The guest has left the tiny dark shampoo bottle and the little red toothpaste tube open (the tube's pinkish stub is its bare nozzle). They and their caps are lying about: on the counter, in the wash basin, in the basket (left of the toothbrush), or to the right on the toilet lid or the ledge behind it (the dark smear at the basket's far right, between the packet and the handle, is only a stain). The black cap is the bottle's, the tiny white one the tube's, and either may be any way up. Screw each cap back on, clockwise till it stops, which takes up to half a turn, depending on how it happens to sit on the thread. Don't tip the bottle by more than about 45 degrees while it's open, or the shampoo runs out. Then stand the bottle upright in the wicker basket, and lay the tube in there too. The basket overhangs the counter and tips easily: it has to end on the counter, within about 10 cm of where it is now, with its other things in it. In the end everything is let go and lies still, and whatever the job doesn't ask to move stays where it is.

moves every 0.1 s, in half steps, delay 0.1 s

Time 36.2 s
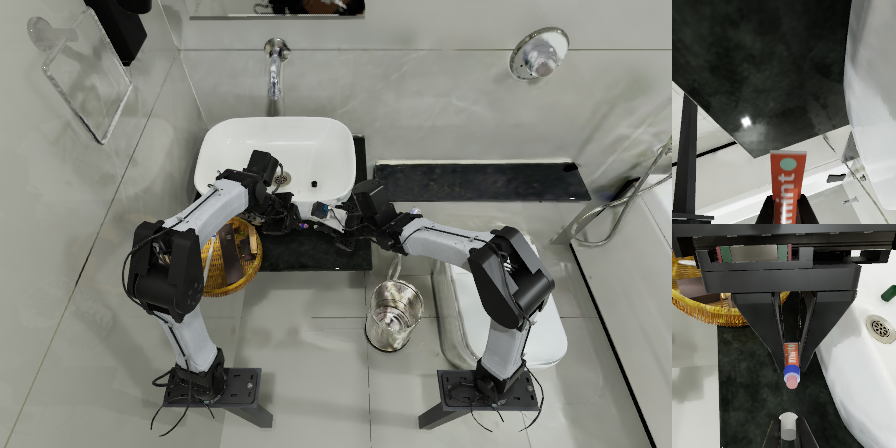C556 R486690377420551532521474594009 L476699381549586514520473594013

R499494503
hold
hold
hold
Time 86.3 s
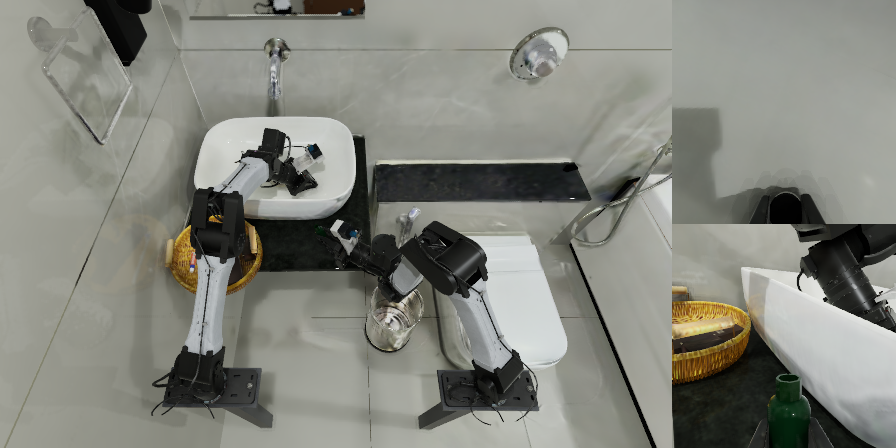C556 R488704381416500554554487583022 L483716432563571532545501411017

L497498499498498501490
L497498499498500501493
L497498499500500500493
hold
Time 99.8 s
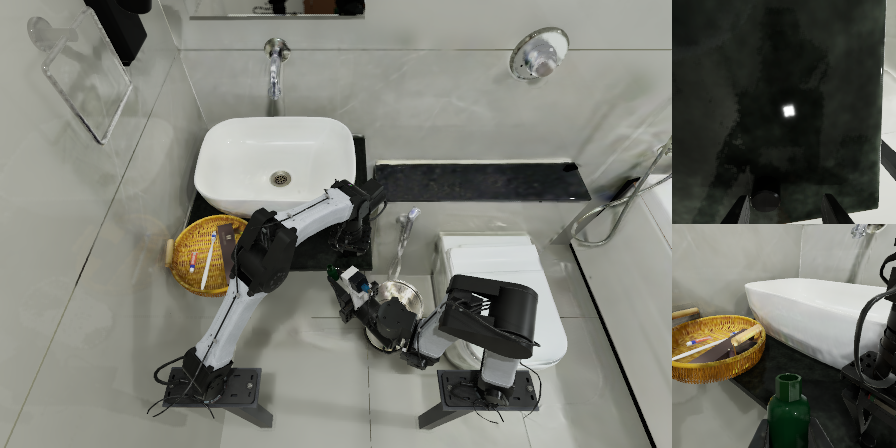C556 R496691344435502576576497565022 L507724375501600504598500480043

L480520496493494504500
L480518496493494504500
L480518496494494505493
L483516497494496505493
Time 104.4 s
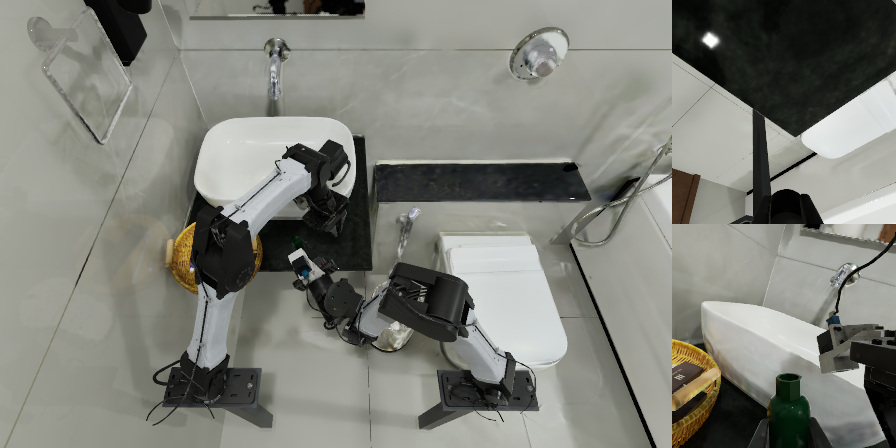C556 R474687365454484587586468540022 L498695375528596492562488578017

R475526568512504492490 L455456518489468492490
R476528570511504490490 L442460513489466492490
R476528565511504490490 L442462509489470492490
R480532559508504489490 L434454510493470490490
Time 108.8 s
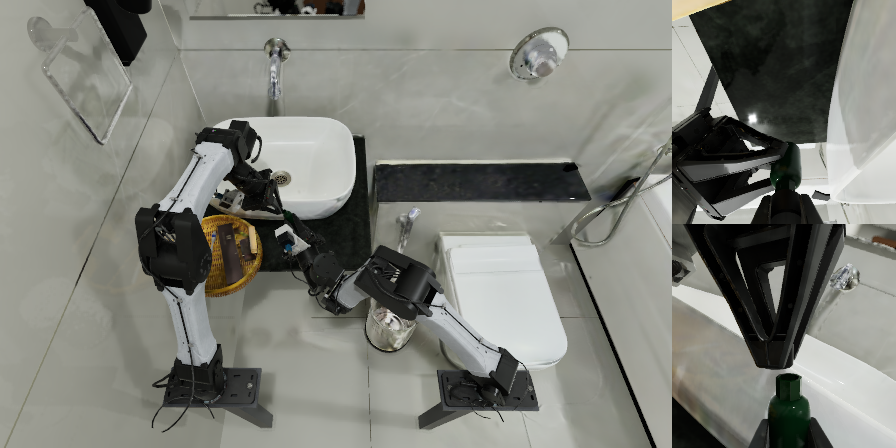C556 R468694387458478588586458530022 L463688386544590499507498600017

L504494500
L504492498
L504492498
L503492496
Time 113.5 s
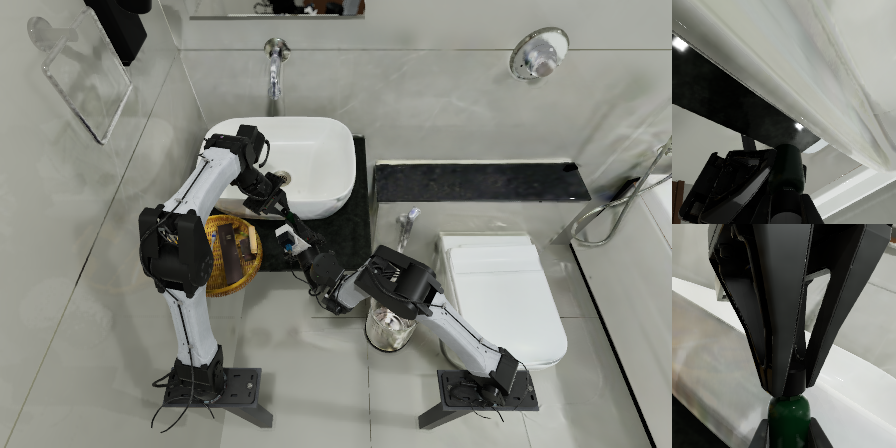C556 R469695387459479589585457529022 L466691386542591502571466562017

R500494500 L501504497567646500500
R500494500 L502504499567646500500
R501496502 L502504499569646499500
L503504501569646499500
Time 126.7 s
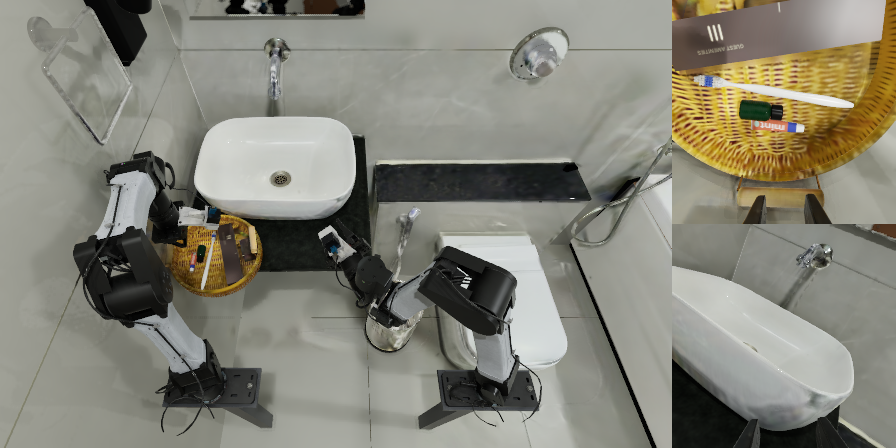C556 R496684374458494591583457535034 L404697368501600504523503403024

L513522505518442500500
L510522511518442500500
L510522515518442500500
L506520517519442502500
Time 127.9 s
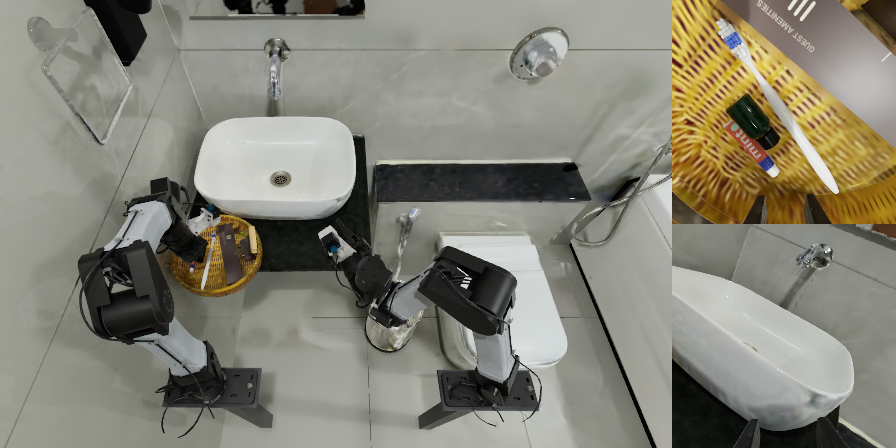C556 R496684374458494591583457535034 L407711366495599514586511451024

L493506517519440506500
L492506515519440506500
L491506513519440506500
L492504511519444506500
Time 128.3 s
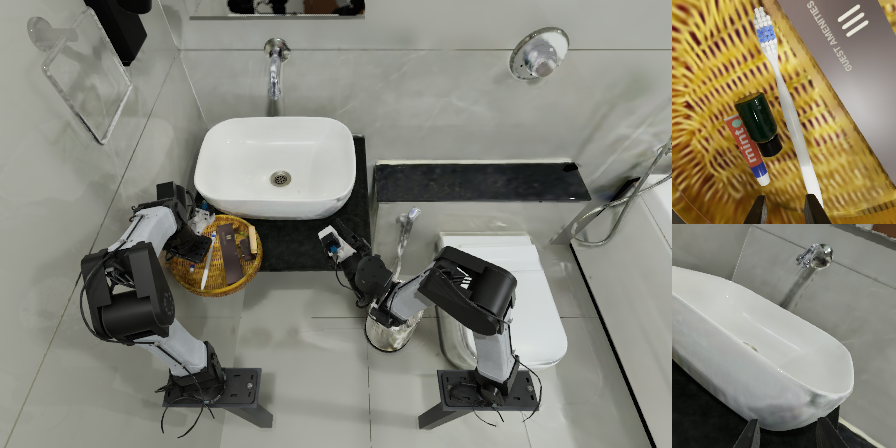C556 R496684374458494591583457535034 L407713367492598516596512476024

L490502512519446506500
L490500512517456507500
L491498513515464508500
L493496512512476507500
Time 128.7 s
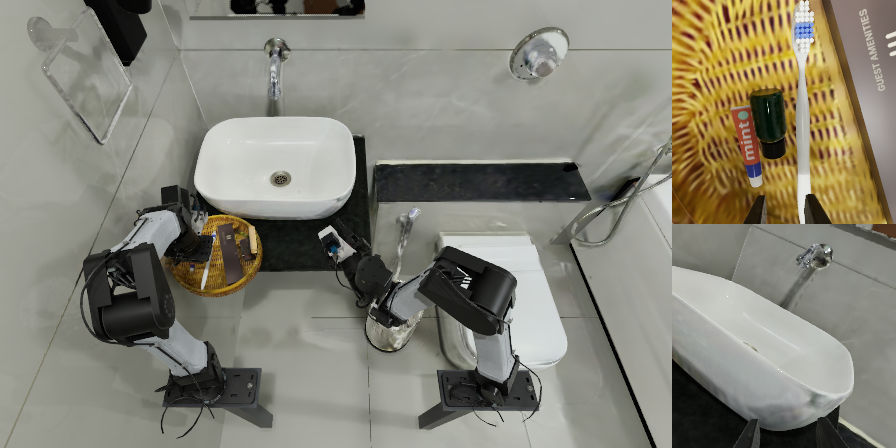C556 R496684374458494591583457535034 L407715367488598517599513498024

L494494510511486508500
L493494508511492508500
L495494507509494509500
L495494507509496509500
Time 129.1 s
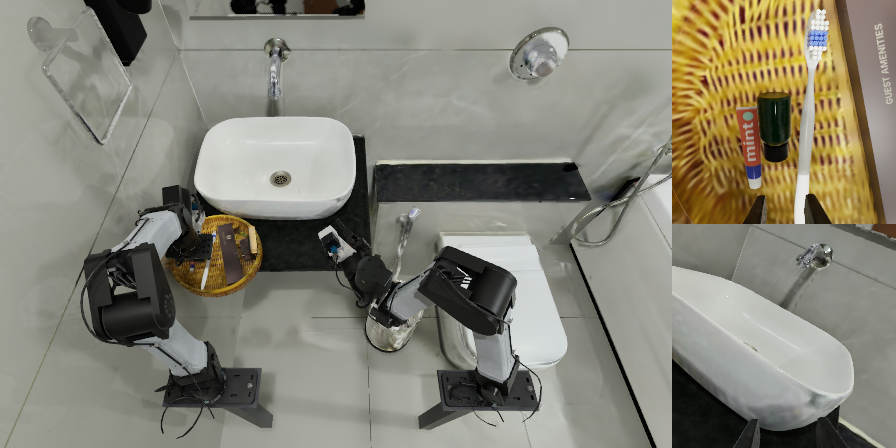C556 R496684374458494591583457535034 L407715367487597518599513503024

L495492507508496507500
L495494507504498504500
L496498504
hold
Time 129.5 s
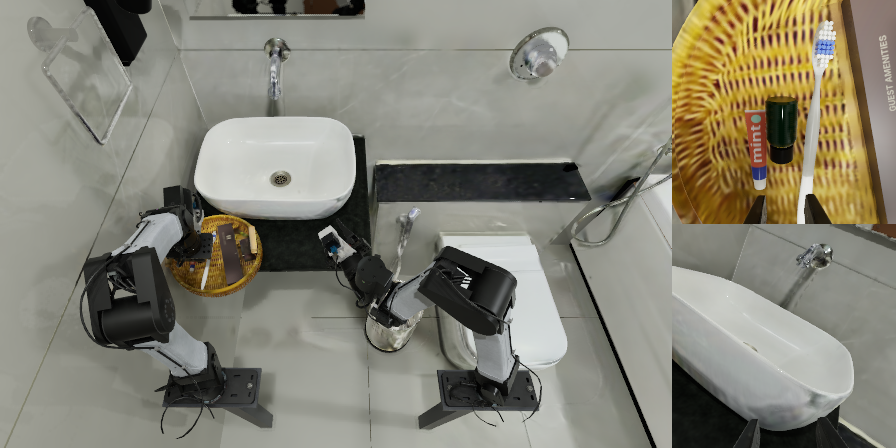C556 R496684374458494591583457535034 L406714368483596521599516505024

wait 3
L499510503
L496520504500504500500
L493532508
L492540506
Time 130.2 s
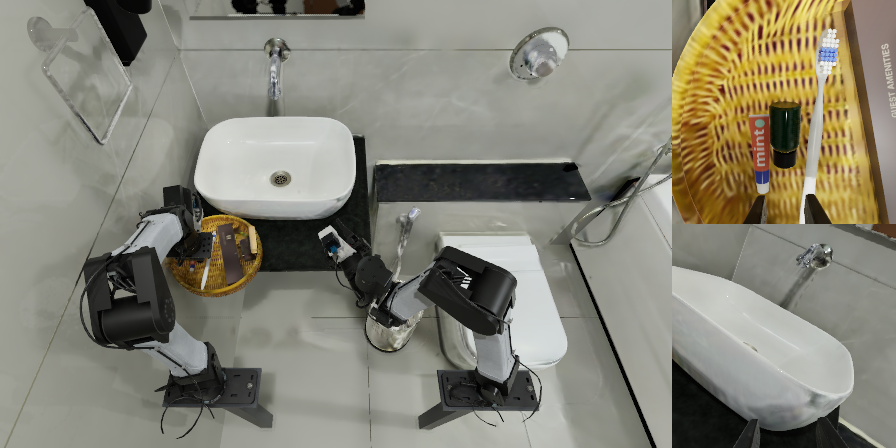C556 R496684374458494591583457535034 L405714370483596523598517505024

L493544504495506498500
L493536504496506497500
L493530504
L494530501
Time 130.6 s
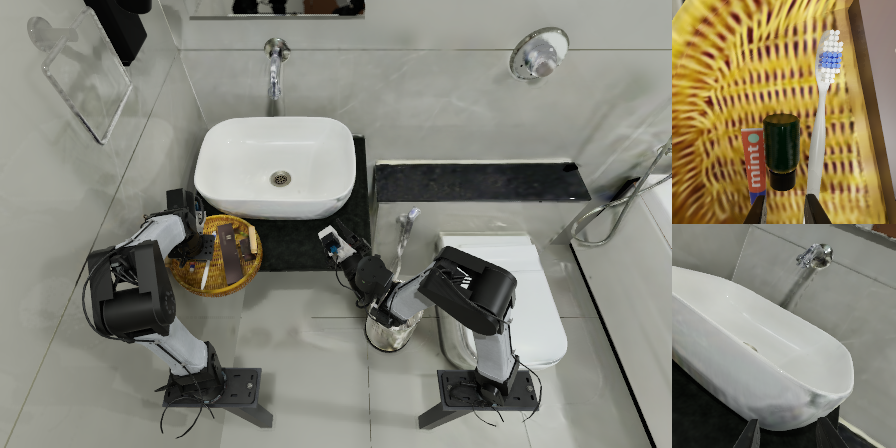C556 R496684374458494591583457535034 L405719371483596523598517503024

L494532501
L495530498
L494528496
L496526496
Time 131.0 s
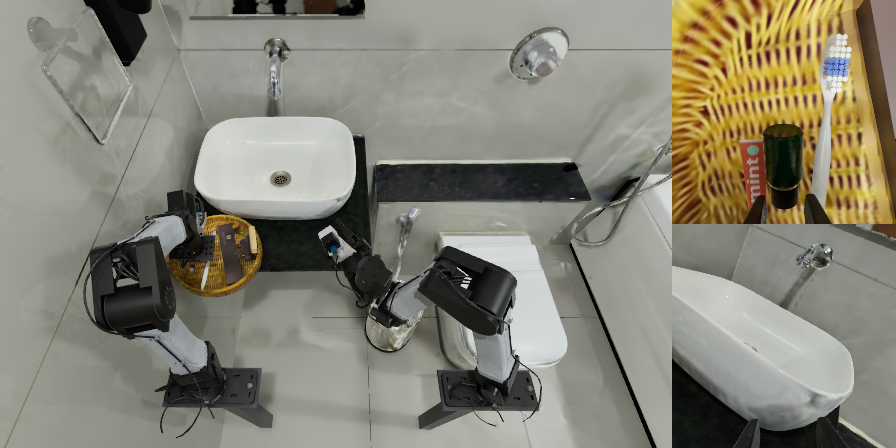C556 R496684374458494591583457535034 L404721372482596523598517503024

L496524496
L496520493
L496518493
L498516492
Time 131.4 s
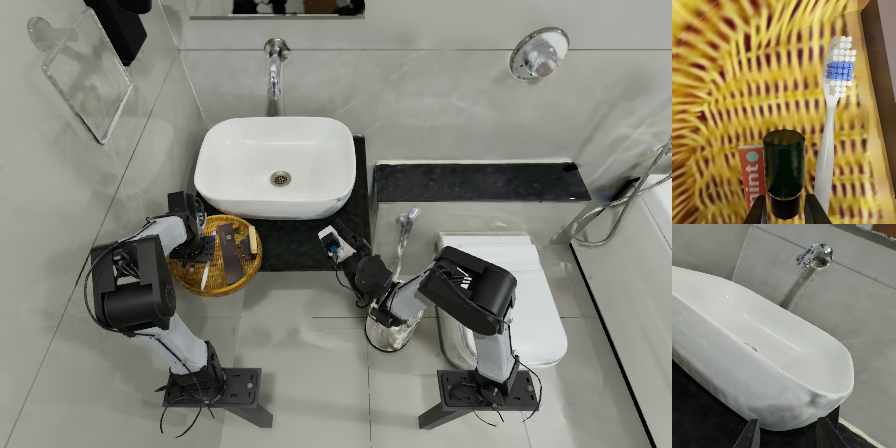C556 R496684374458494591583457535034 L404722372482596524598518503024

L498516492495500498493
L498514492495500498493
L500510496496502497488
L500506496499500498489
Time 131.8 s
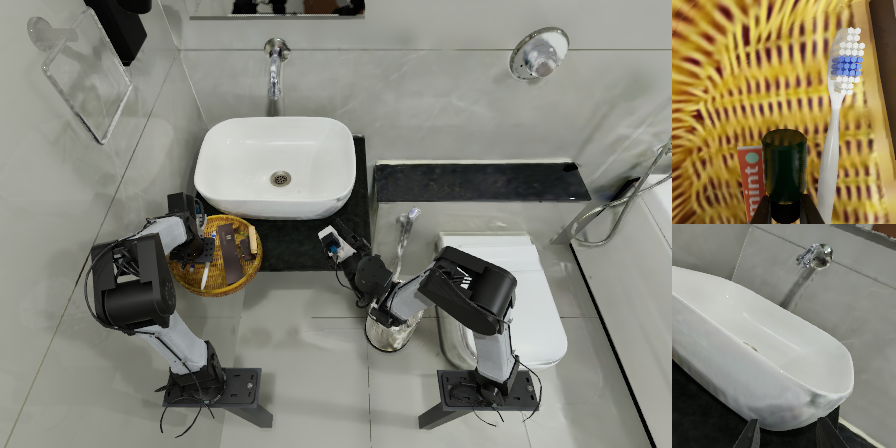C556 R496684374458494591583457535034 L404723371483596522598517503017

L500506496497500499490
L500506496497500499494
L500506496497500499494
L500506496497500499494
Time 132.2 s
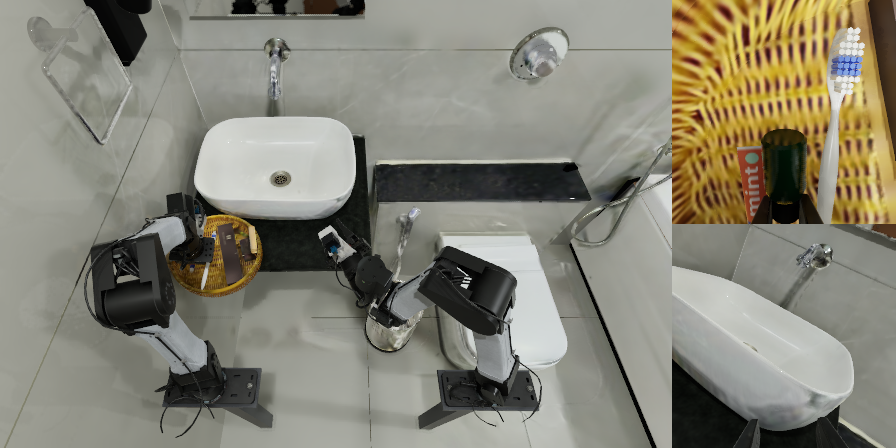C556 R496684374458494591583457535034 L404723371483596523599517502017

L500506496
L500506496
L500506496
L500506496
L500506496
L500504496
L500504496
L502502495
L502500495
L504490494
L505480493
L507462492
L512444492
L511438495
L510434502
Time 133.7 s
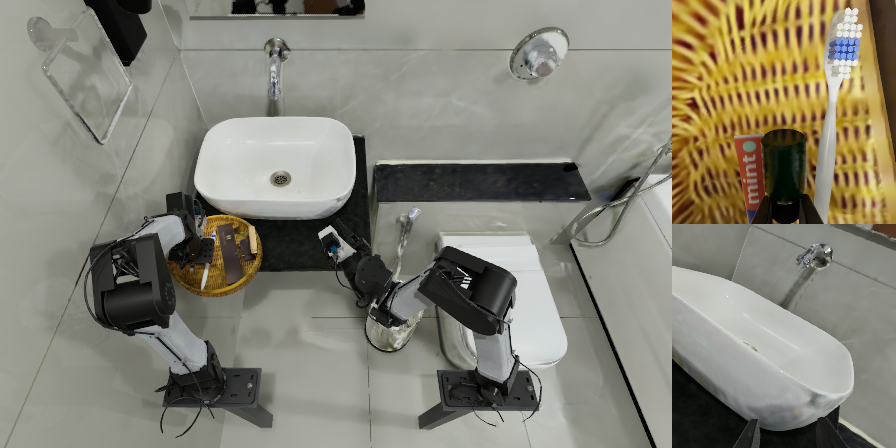C556 R496684374458494591583457535034 L404721369485597518599515502017

L506444508508498503490
L504456509508498503490
L505464511508498503490
L504464513508498503490
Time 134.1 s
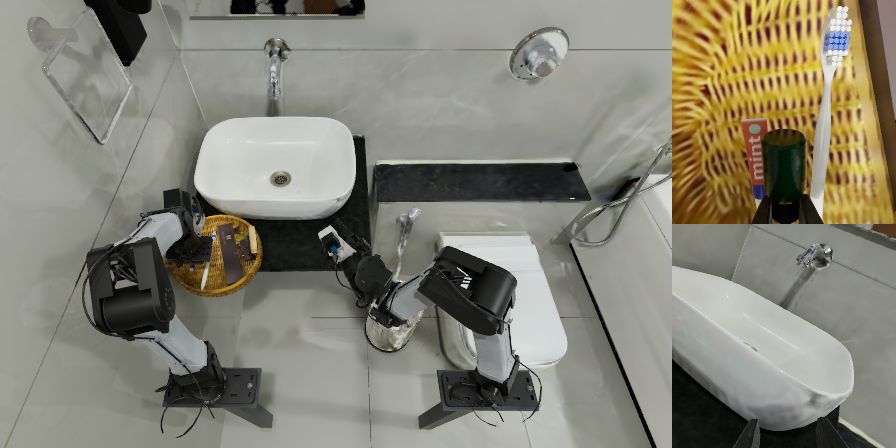C556 R496684374458494591583457535034 L405719368485597518599515502017

L505464515510500502490
L503464516510500502490
L503468516510500502490
L503478510507498501490
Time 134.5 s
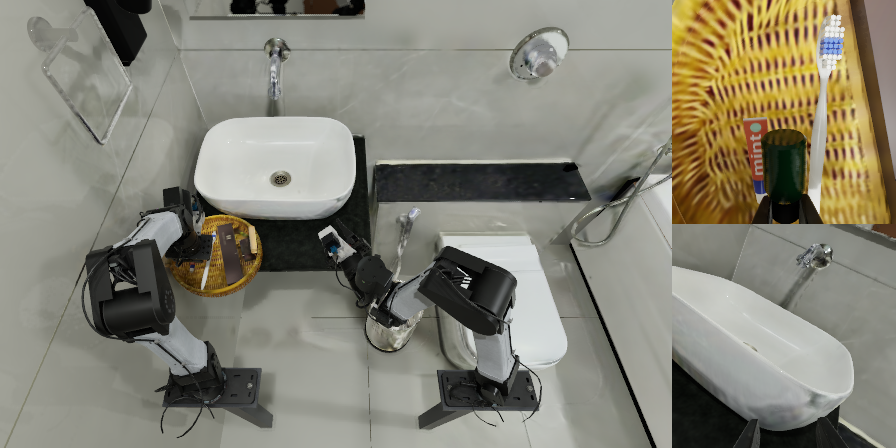C556 R496684374458494591583457535034 L405715370484597521599516502017

L502492504
hold
hold
hold
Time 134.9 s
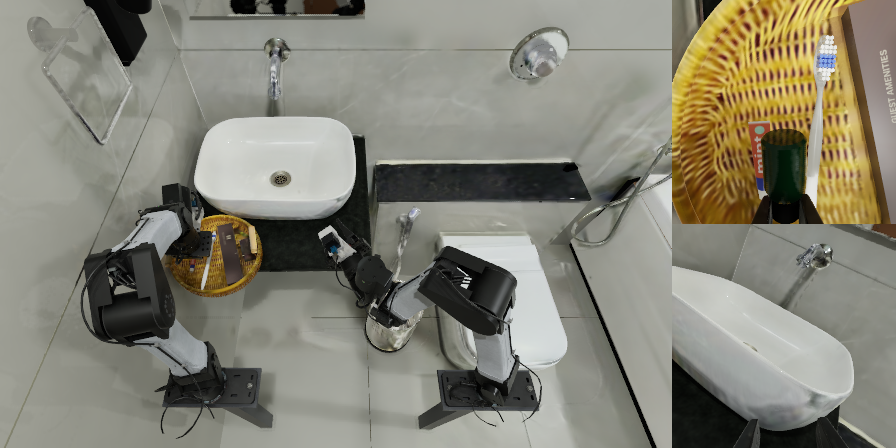C556 R496684374458494591583457535034 L405714370484596522599516503017

hold
R495500503500498496514 L501494502
R488502504503494492514 L502488504
R473504509509488482508 L507470505
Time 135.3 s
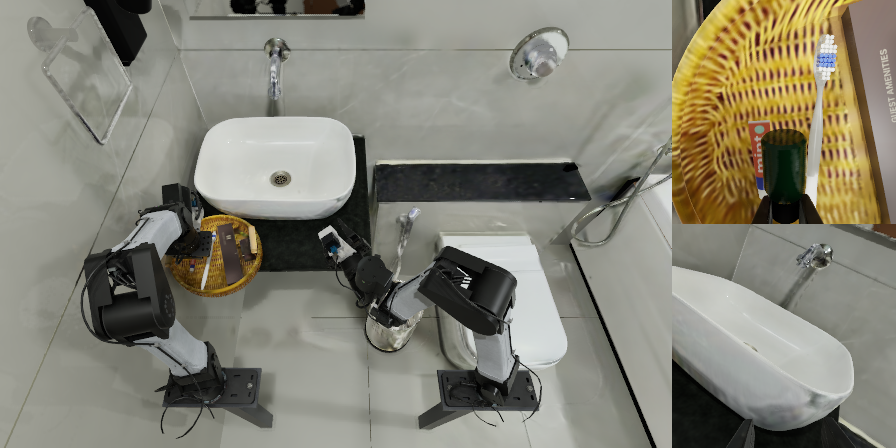C556 R496684374458494591583456536047 L405714370484596522599516503017

R459504516514482473500 L512456507500502500490
R444508518519476466500 L522442509498506496490
R439510517522470463500 L530434507496510493490
R437514513524468459500 L541434502493514486490
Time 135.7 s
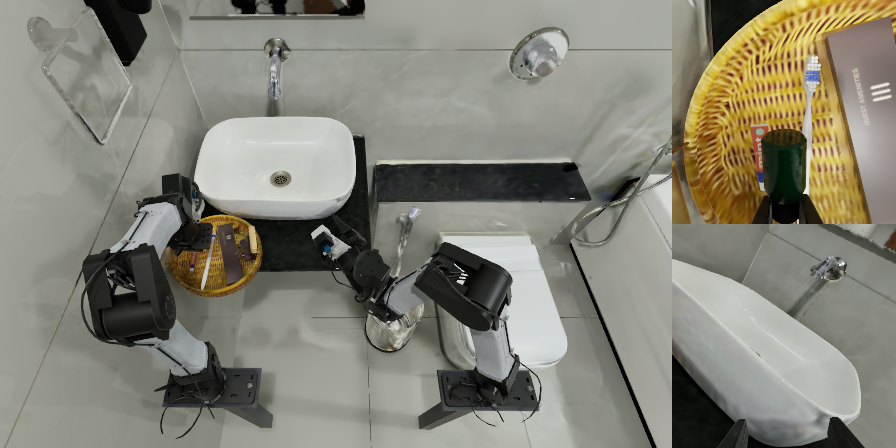C556 R490684377449493586574444539048 L407705374485596523599516501017

R436516511526466458500 L551442495490518480490
R437516509529466459500 L560452490488524475490
R438518506531466458500 L566462490484528472490
R442520504532466460500 L570472492483532470490
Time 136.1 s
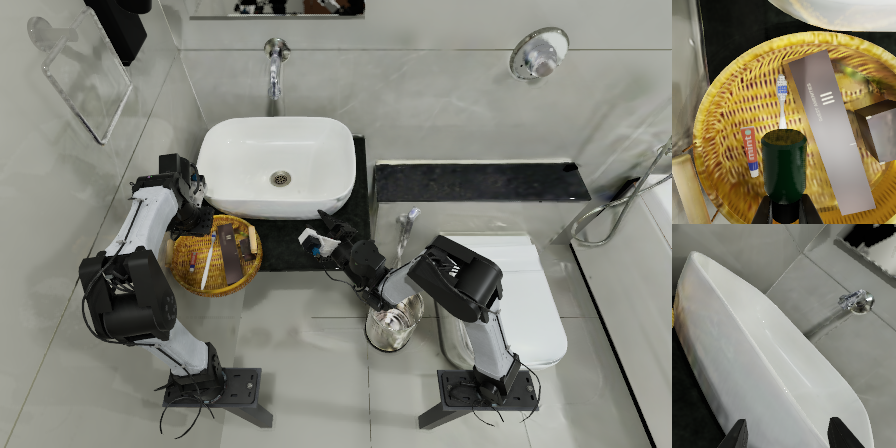C556 R483685380436493577556427540048 L415693376495597524600507493017

R444520503532466462500 L573484495481532471490
R447522502535466463500 L576498496480534469490
R451522500535466463500 L576502496480534469490
R454524498536466464500 L575504499482532469490
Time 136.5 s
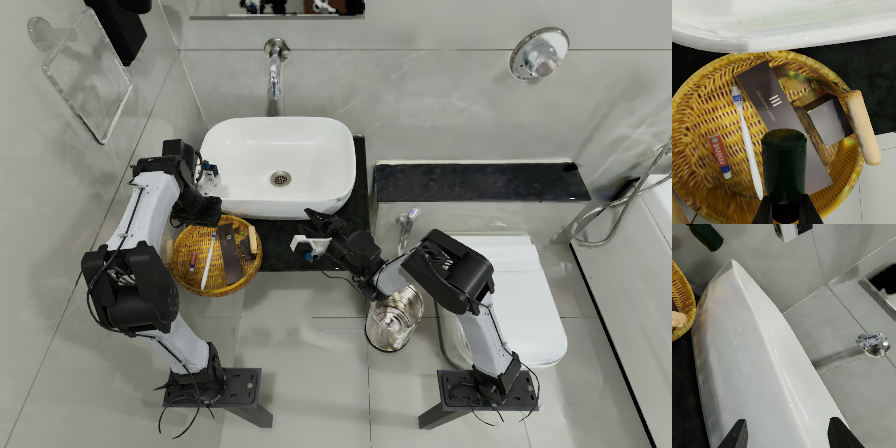C556 R476687381424493565537414534048 L425689378510598519598494479017

R456524497537464466500 L574502501485532470490
R461526497538464468500 L574506501484532468490
R464530495539464470500 L574510501486532467490
R468530494540466472500 L572522498484532468490
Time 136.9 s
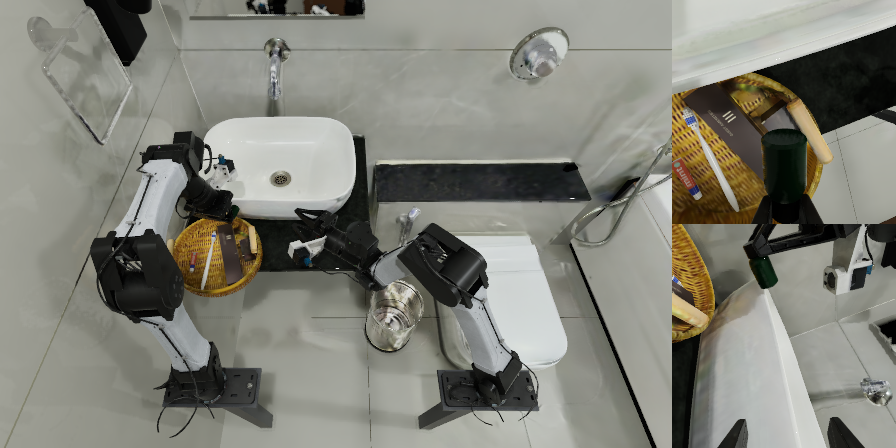C556 R471690382413493549519404520048 L436688380527596512591479465017

R471530490540464473500 L571532494484534468490
R472530489539466476500 L566540494487532469490
R477528489537468480500 L557542494488528470490
R481526489530474483500 L548536494489524474490
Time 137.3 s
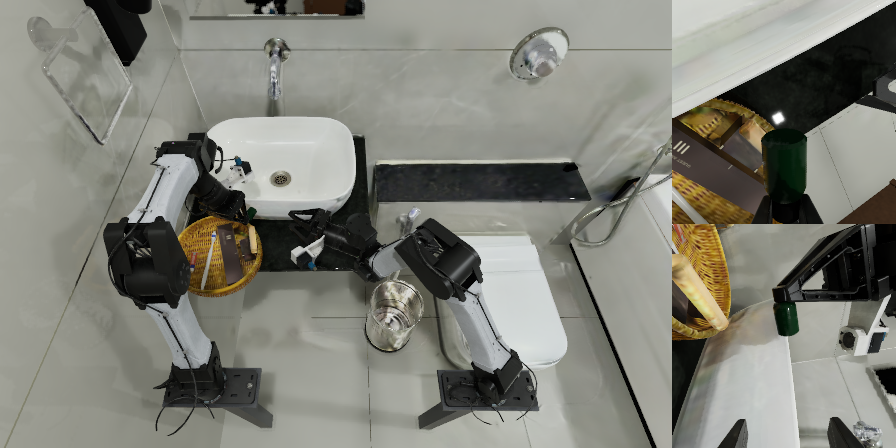C556 R468692382407494536509400505048 L443691380537593503584468456017

R476524492524478486500 L541534493491520478490
R471522496519482488500 L535532494492518479490
R470520499515486490500 L531530496493516481490
R476522501511488490500 L529530495492514484490
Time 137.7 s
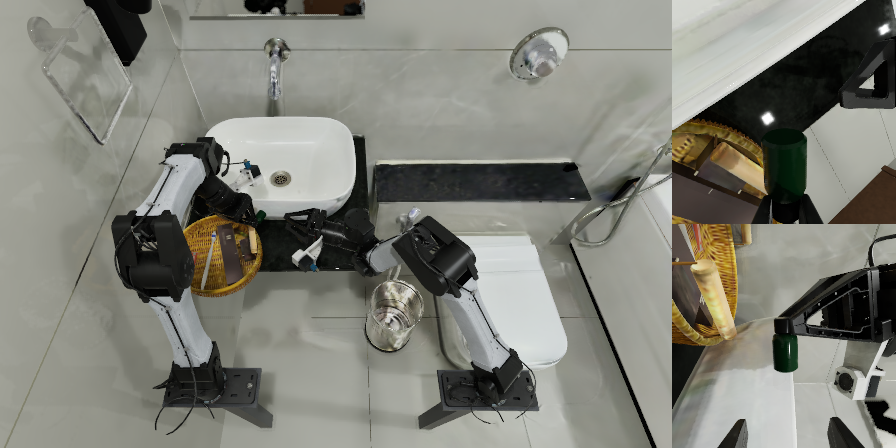C556 R465693382404494527505400494048 L447694380544590499578461451017

R478522500505492491500 L524528495493512486490
R476520501503494492500 L522524494494510487490
R474518502501496493500 L520522495494508487490
R477518503499498494500 L519522493494508487490
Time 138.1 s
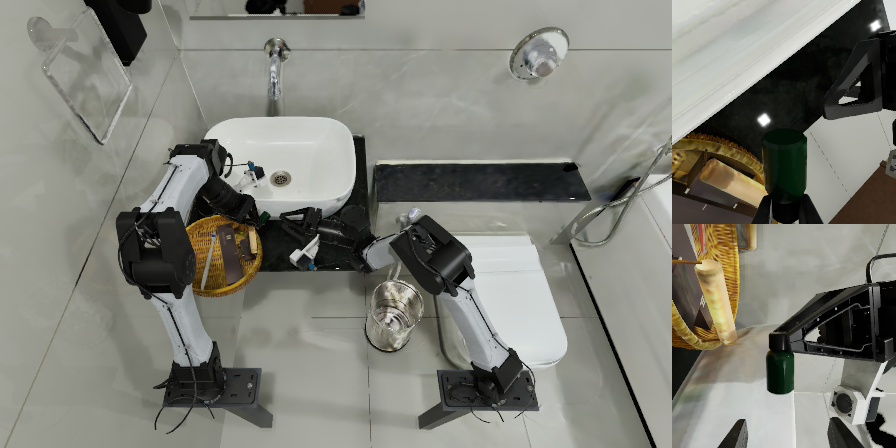C556 R463693383403494524503401490048 L449695381546589498575459448017

R483520502 L516522492493506490490
R487520497 L514522493493506490490
R487520497 L512520492493504490490
R487520497 L512520492491504491490
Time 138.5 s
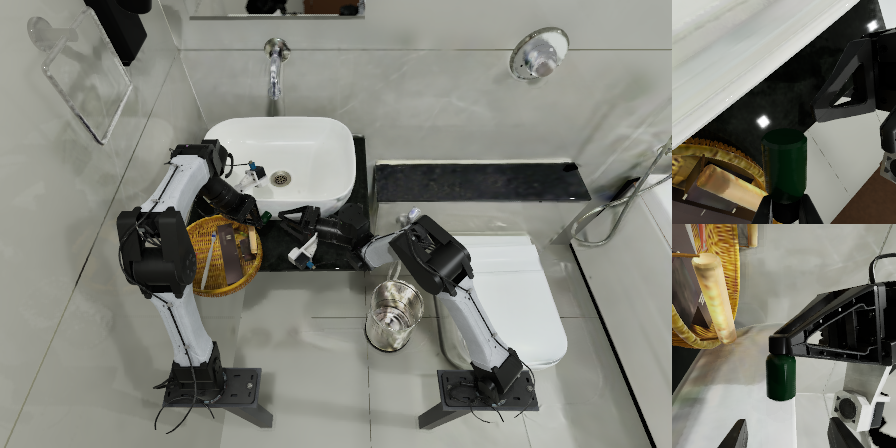C556 R462694384403495524502401490048 L450695381547588498574459447017

R489516496 L511522490492504493490
R494510496 L509520491492504493490
L507512492496502496490
L504504496
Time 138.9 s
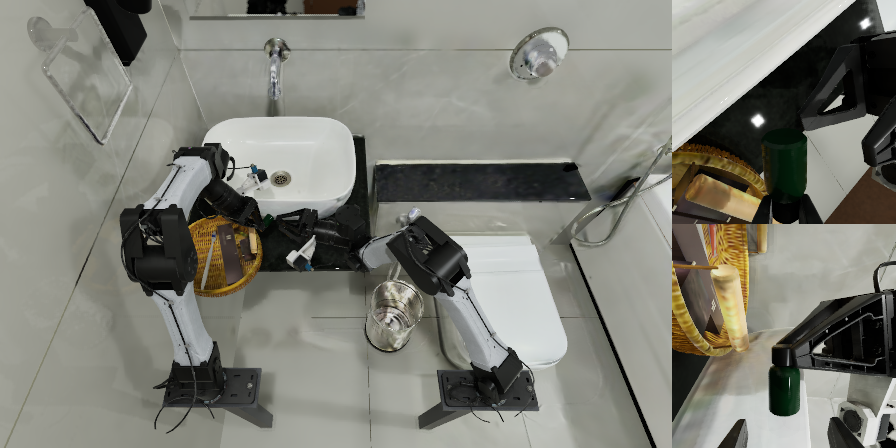C556 R461696383403498523500400491048 L451698380550586494572455448017

hold
hold
hold
hold
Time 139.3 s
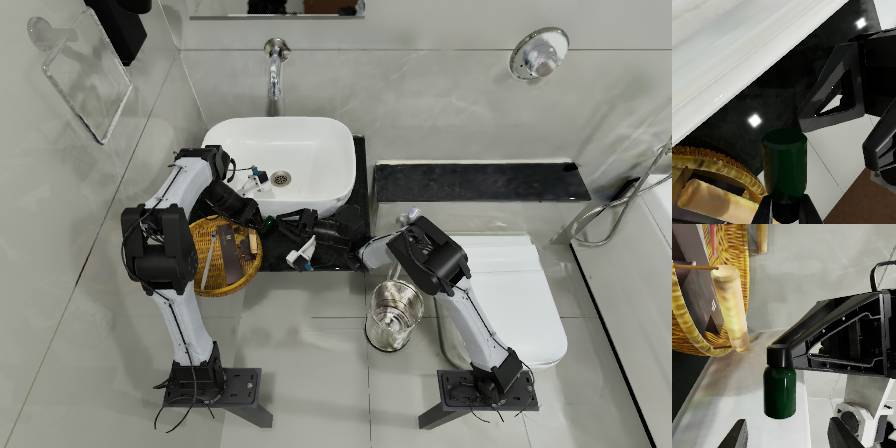C556 R461696383403497523500400491048 L451699380550586494572454448017

hold
hold
hold
L498496501
L498496501
L498496501
hold
L498496501
L498496501
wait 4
R493500504
R487500504
R477504507
R473514504
R475522503
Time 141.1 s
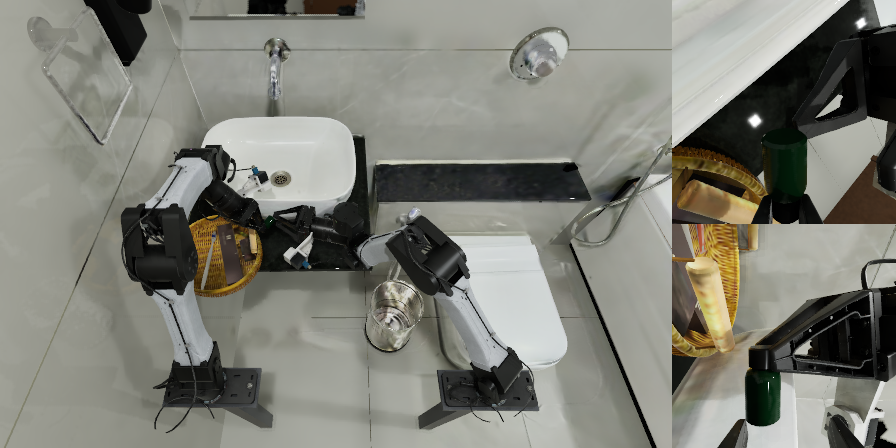C556 R458693384403494522503401489048 L451699380550586494572454448017

R478526504494500496500
R479520503494500496500 L502496499
R479518503 L502496499
R482518504494502496500 L503496501
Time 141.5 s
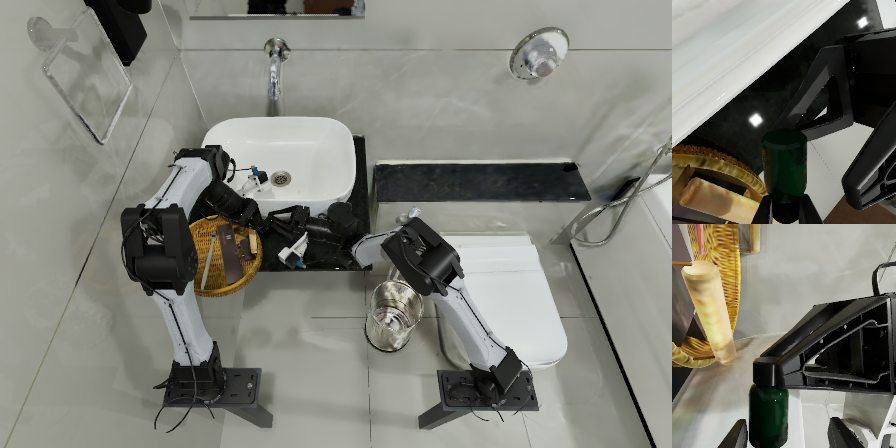C556 R455694385402495522503401489048 L451699379550586494572455448017

R485520505494502496500
R489522505494502496500
R495522503494502496500
R496522502494502496500
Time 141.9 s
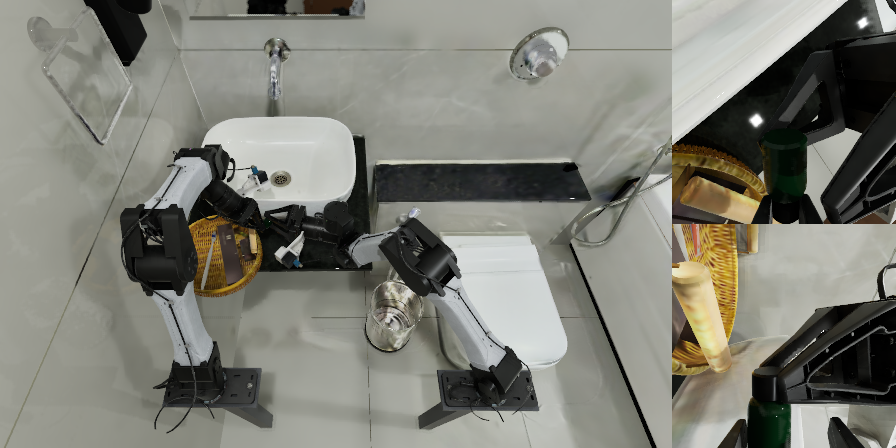C556 R453694385402494521503401489048 L451698380550587494572455448017

R498520501494502496500
R498520501494502496491
R498520501494502496491
R498518501494502496482
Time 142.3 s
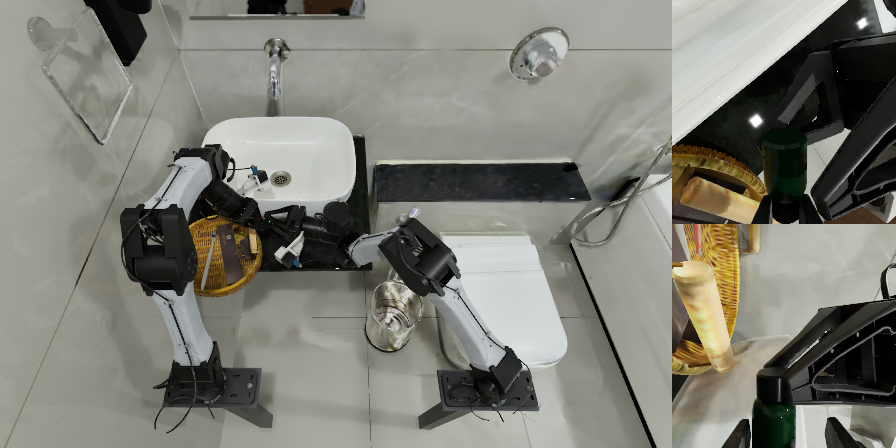C556 R453695385403495522503401489040 L451698380550586494572455447017

R498512501496502497482
R500504500497500499482
R500500500500500500484
R500502500500500500485
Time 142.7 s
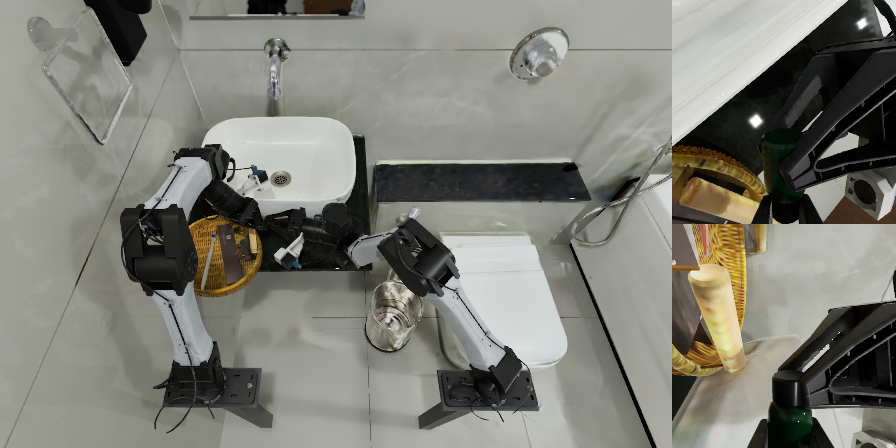C556 R453697385403496523502400491022 L451698380550586494572455448017

R500502500500500500491
R500502500500500500491
R500502500500500500491
hold
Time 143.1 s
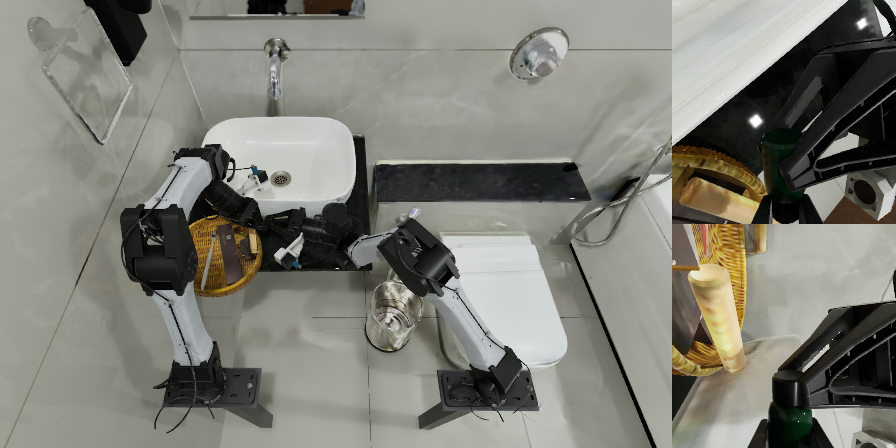C556 R453697385403496523502400491022 L451698380550586494572455448017

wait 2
L500502500500502500516
L500502500500500500516
L500502500500500500513
R500494500
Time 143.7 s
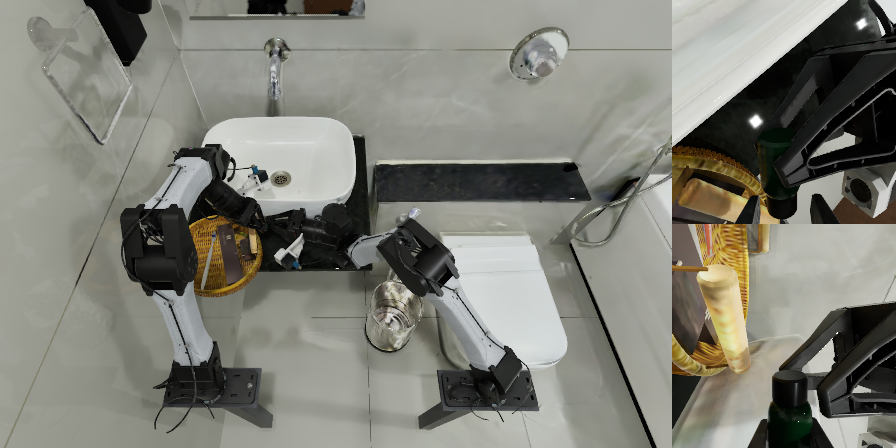C556 R453698385403497523501400492022 L451698380550586494572454447031

R500488500
R500488500
R502488499491506509490 L497502499502500499500
R504490498480512519490 L497500499503498496500
R505492497472518525490 L497498499504496496500
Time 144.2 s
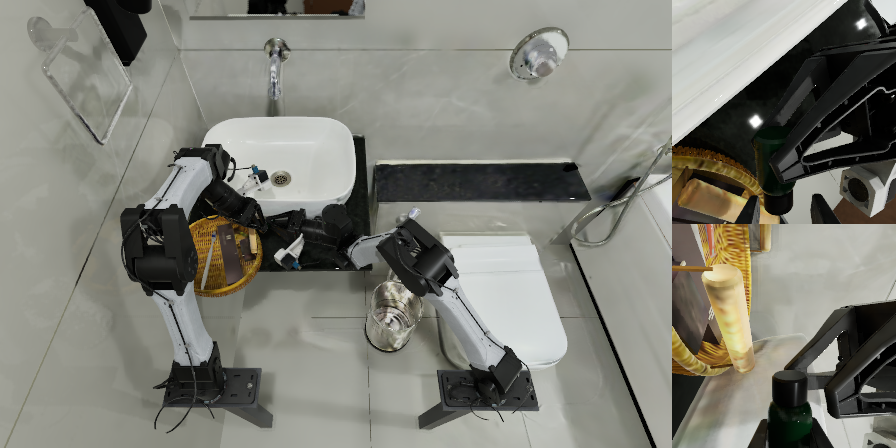C556 R453697385404495526504400497022 L452698380551586494572454447031

R508500494467520528490 L499498498506496495500
R509506496465522528490 L500494500509496496500
R512506501463524529490 L499492503511494495500
R512506501462526532490 L500492504510494493500
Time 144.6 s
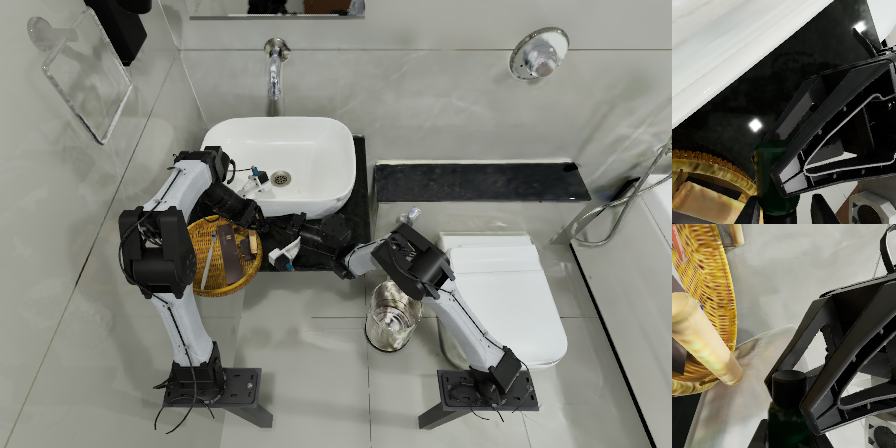C556 R453697384407489535516402510022 L452698379552585497571455446031

R513508500462526532490 L500492504509492491500
R513508500461526530490 L500492504509492491500
R513510500461524530490 L500492504509492491500
R513508500461526530490 L501490506509492491500
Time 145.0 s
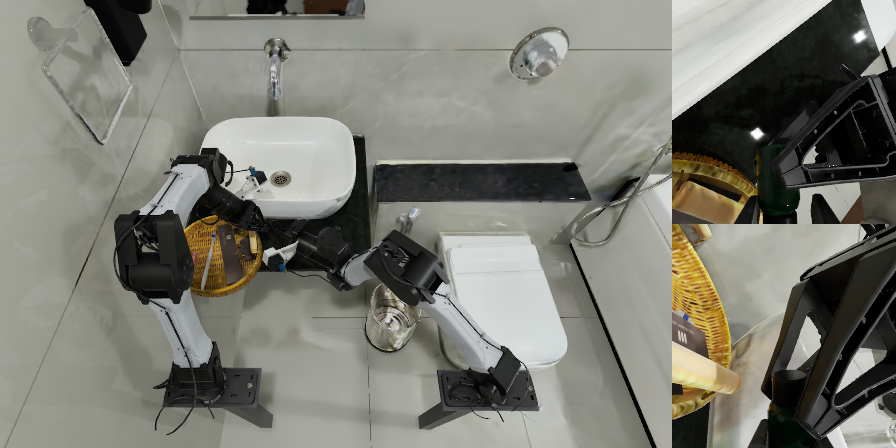C556 R452697383414484548531408525022 L452698379554584501571455446031

R515510499461526530490 L501488506509494491500
R515512499461526530490 L500490504509494491500
R513512498461524530490 L500490504509494491500
R513512498461524530490 L500490504509492491500
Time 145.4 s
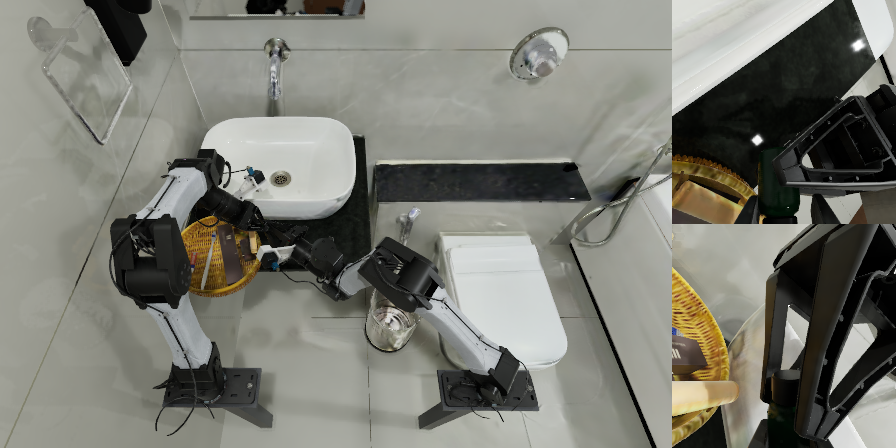C556 R452697382423482561547419536022 L452697379556583505571455446031

R513514498461526530490 L501490506509492491500
R513514498460526528490 L501490506508492489500
R513514498460526528490 L499490507508492489500
R513512503469518520490 L499492507507494492500
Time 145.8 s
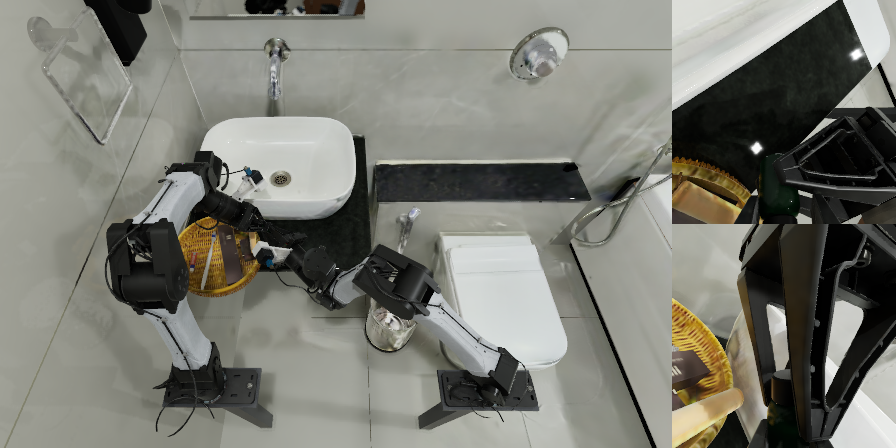C556 R452698380434485573563436544022 L452696379558581510571455446031

R512508505481512512490 L498494505506496495500
R512502510491508504490 L498494505504496496500
R511498508495506503490 L497494504503496496500
R508494507 L496496502
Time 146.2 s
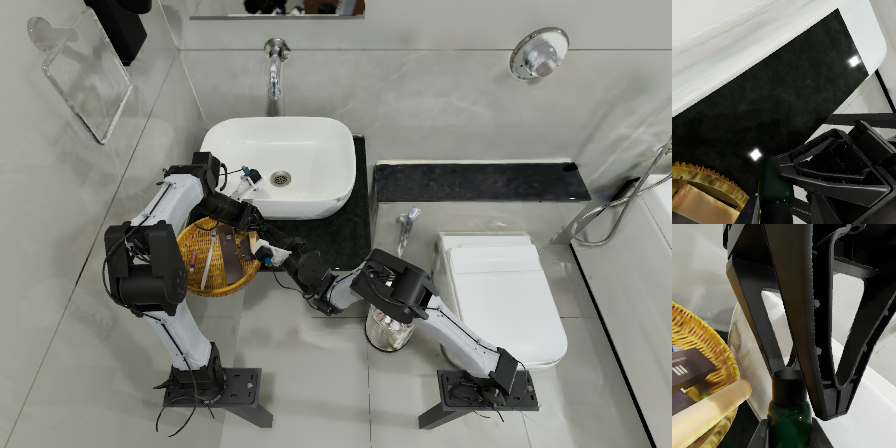C556 R453700381437487577567441545022 L453695380560579512571454446031

R506492504 L496500502
R505490502
R504490503
R503488501
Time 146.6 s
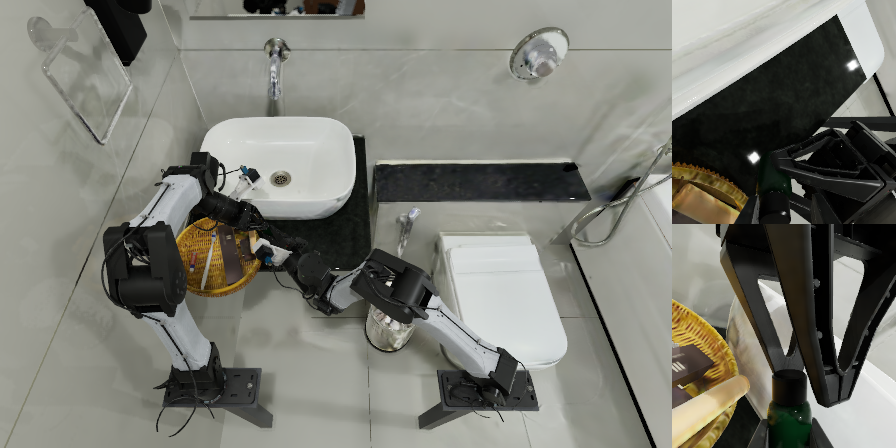C556 R453700381438488578567441545022 L453695380560579512571454447031

R502490499
R501490497
R500488500
R500486500
R500484500
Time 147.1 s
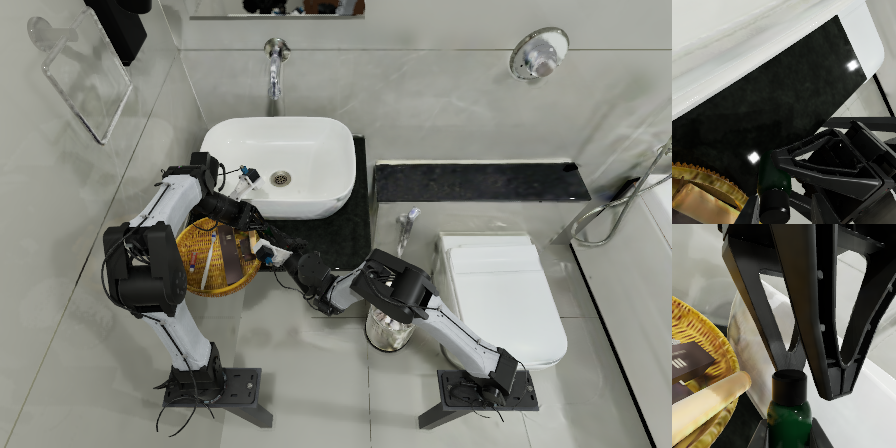C556 R454701381438489578567441545022 L452695380560579513571454447031

R499486498
R500490500
hold
hold
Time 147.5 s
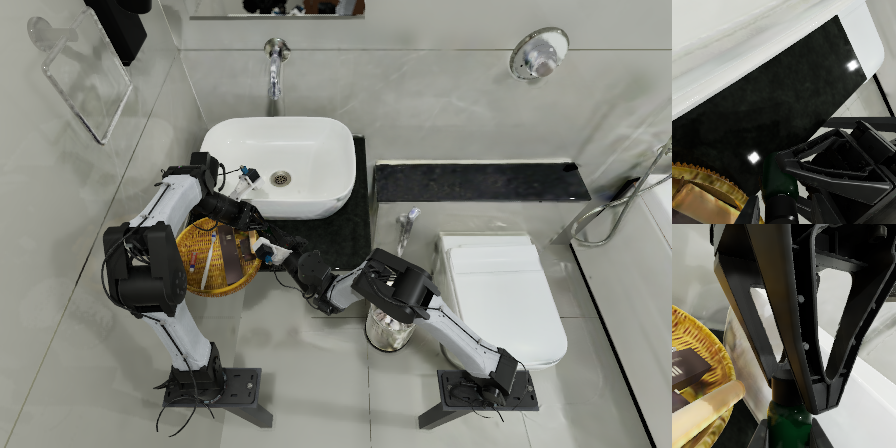C556 R454699381438487578568442545022 L452695380560579513571454447031

hold
L495504498500500500495
L492506497500500500495
L494504496500500500494
hold
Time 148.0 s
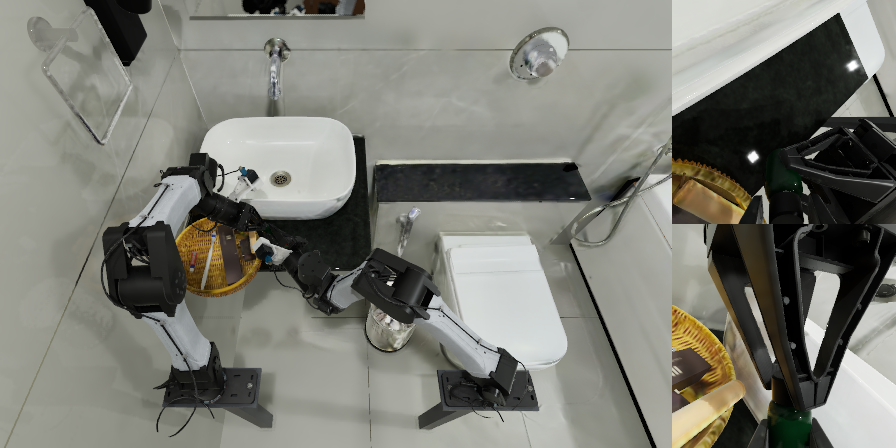C556 R454699381438487578568442545022 L451696379560579512572453448026

hold
hold
hold
hold
L501498502503502501492
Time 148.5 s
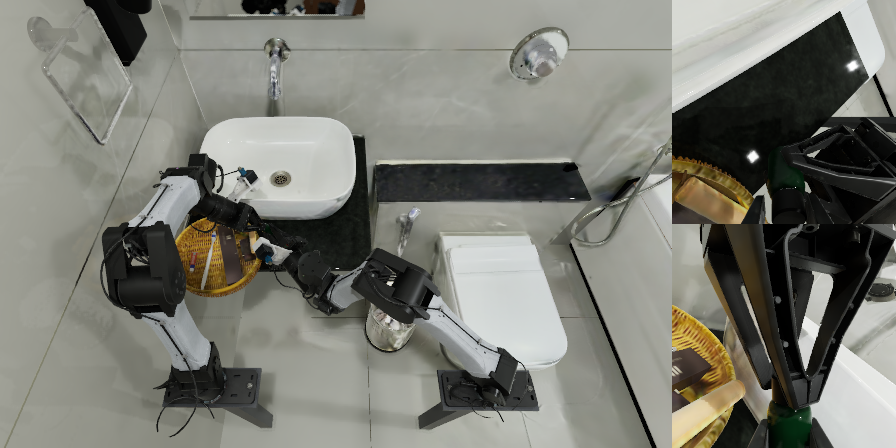C556 R454699381438487578568442545022 L451696379560579513572454448023

L501500502503502501492
L500500500501502502486
L501500502501502502488
L500500500501500502489
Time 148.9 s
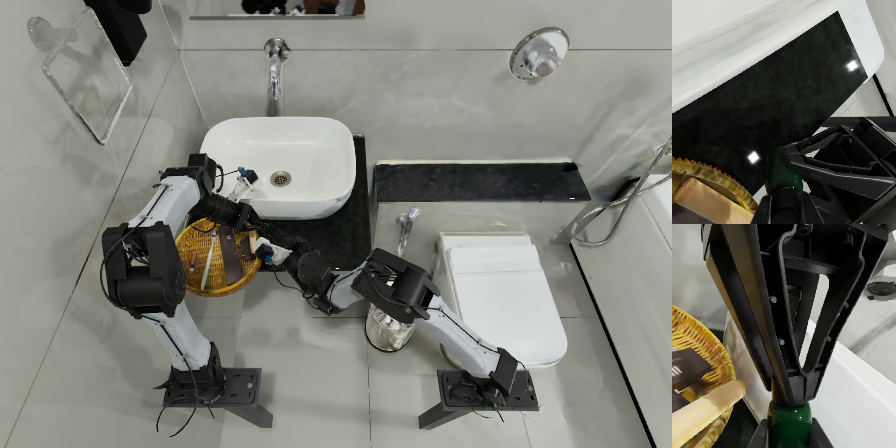C556 R454699381438487578568442545022 L451696379560579513571454447017

L498500501501500502493
L501500502501500502493
L501500502501500502493
L498500501
